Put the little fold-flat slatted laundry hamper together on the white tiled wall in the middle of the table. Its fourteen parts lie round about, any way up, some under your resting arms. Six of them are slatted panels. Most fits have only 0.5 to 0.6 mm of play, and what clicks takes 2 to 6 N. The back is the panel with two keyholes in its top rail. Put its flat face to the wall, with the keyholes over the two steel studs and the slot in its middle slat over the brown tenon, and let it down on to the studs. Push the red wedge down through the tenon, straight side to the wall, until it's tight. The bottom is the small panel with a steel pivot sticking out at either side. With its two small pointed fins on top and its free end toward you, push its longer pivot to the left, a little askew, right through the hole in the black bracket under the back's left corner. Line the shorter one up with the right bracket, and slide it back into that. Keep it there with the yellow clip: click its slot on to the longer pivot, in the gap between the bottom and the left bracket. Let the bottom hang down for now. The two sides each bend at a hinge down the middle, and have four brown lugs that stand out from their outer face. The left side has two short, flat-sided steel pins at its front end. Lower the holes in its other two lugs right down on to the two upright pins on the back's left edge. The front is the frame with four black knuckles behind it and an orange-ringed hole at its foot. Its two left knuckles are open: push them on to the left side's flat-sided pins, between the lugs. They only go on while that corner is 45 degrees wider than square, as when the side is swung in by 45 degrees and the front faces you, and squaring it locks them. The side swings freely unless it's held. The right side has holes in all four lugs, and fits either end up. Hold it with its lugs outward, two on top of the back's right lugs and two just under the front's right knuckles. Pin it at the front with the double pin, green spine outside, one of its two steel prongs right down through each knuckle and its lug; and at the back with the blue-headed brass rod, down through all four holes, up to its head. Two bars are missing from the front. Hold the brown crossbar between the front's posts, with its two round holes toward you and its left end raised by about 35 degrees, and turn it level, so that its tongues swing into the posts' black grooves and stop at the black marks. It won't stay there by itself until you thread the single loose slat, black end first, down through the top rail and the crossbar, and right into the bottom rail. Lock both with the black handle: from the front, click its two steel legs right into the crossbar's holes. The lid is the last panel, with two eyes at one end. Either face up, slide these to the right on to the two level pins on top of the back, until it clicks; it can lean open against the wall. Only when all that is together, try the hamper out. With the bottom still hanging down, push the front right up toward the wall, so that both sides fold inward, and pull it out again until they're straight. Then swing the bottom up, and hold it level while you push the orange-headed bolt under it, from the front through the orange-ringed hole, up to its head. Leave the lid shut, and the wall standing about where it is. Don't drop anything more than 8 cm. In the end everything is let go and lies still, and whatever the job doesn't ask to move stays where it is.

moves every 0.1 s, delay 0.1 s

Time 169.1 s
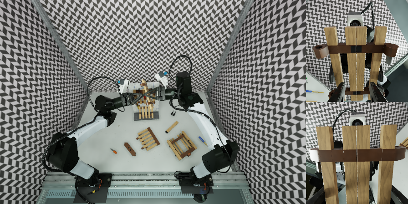C551 R491619359401512506513578562071 L488620359595471512485423438031

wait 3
L503499501
L506498500
L509497500
L511496501499499500500
L512494501
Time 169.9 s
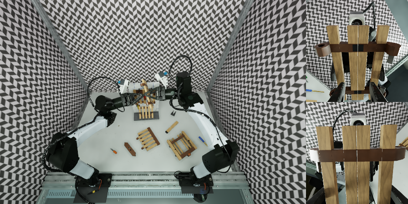C551 R491619359401512506514578562071 L489621359595472513485422439031

L511493501
L507492502
L505492503502497499500
L504492503502497499500
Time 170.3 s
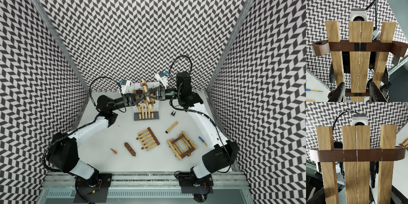C551 R491619359401512507514578562071 L490621359595472513485421440031

L504492502
L504491501
L503493500
L501496500
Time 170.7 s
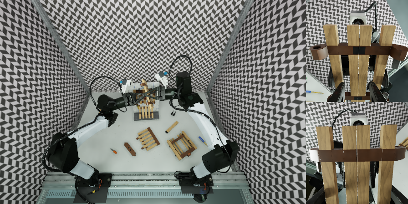C551 R491619359401512507514578562071 L491619359595471514486422439031

hold
hold
hold
hold
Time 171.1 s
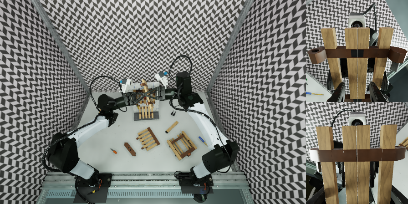C551 R491619359401512507514578562071 L491619360595471515486422438031

hold
L503499500
L506498500500501500500
L506498500
L506499502
L507502505499501501500
L509503506
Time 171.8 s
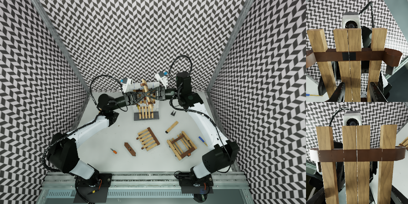C551 R491619359401512507514578562071 L493617359595471514485423437031

L511503506
R499500498 L511506505
R499500498 L509508505
R498500497 L508508504
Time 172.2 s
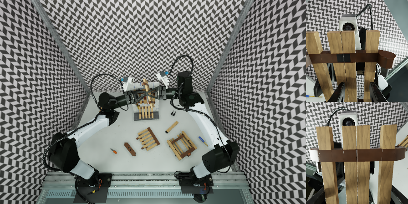C551 R493619360401512508515577561071 L494616359595471514486424437031

R498500497 L507508504
R498500497 L507508503
R498500497 L507508503
R498500497 L507508503
R498500496 L506508502
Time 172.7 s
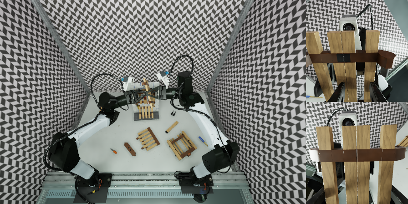C551 R493619361401513509516577561071 L494616360595470514485424437031

R497500495 L506507501
R497500495 L505507501
R497500495 L505507501
R497500495 L505507501
R496500494 L505507501
R496500494 L505507500
R496500494 L504507500498501502500
R496500494 L504507500498501502500
R496500494 L505507500498501502500
R496500494 L505507500497501502500
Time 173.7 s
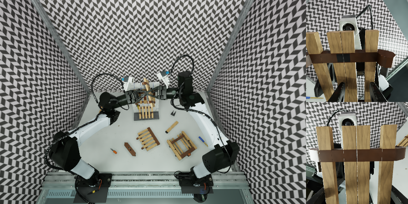C551 R493619361401513510516577561071 L494616360594470514485425436031

R497500495 L504507500497501502500
R497500495 L497509500497501502500
R496500495 L492511500497501502500
R496500495 L488512500497501502500
R496500495 L485513500497501502500
R498500496 L483511499497501501500
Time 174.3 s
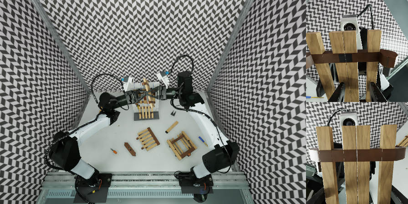C551 R492619360401513509515577561071 L493618360595471514486424437031

L483508497
R505500504 L482505496
R505500506 L480505497
R505499506 L478505498
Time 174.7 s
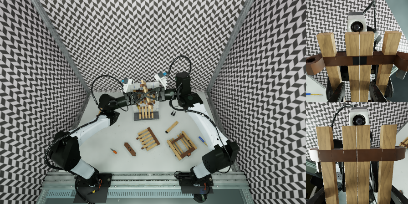C551 R491619358401513505513578561071 L493619359595471512484424437032

R504499505 L479504498
R503499505 L482500496
R502500504 L485495494
R501500503 L485494494
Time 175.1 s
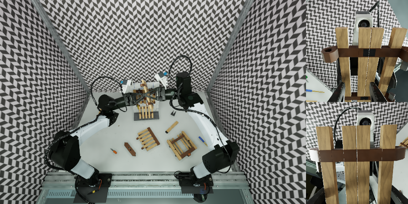C551 R491619358401512506513578561071 L491622361595472513486422440032

R501500502 L485494494
R501501502 L485494494
R500501502 L488493494
L493494495
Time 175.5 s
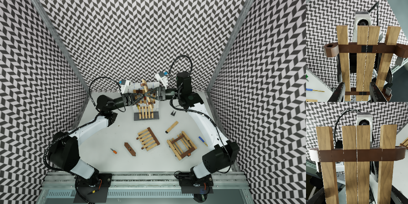C551 R491619358401512506513578562071 L488621360595472514486422439032

L497497497
hold
L500503502
L501503502
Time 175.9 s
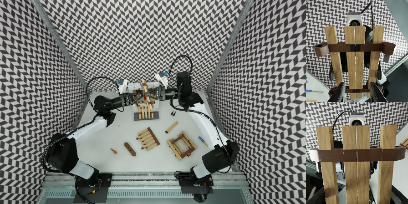C551 R492619359401512506513578562071 L487620359595471512485423438032

L501502502
L501502502
L501502502
L501502502
L501502501
L501502501
L501502501
L504500502
L507499502
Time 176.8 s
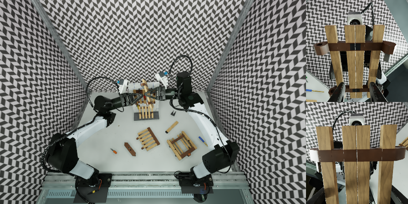C551 R492619359401512507514577562071 L487620359595471513485423438032

L510498502
L511496503
L513494503
L512493504
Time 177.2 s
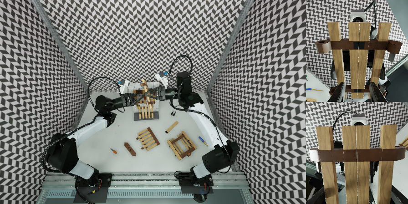C551 R492619359401512507514577562071 L489621358595472512485422439032

L510494505
L507495505
L506496505
L505495504
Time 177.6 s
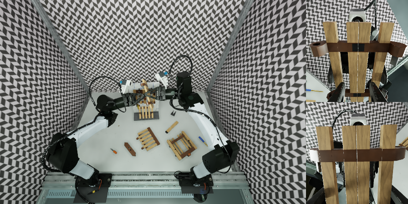C551 R492619359401512507514577562071 L491620359595472513486422439032

L505495504
L504495504
L504495503
L503496503
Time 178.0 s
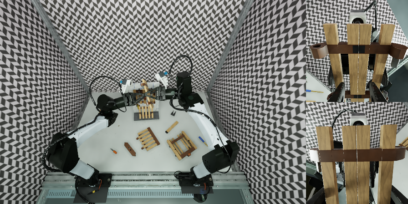C551 R492619359401512507514577562071 L491620359595472513485422439032

L502498501
L501499501
hold
hold
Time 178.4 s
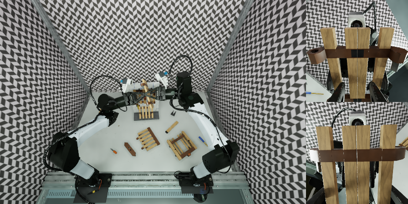C551 R492619359401512507514577562071 L492619360595471513485423438032

L503498500
L506497500
L508497500
L508498501
L508499502
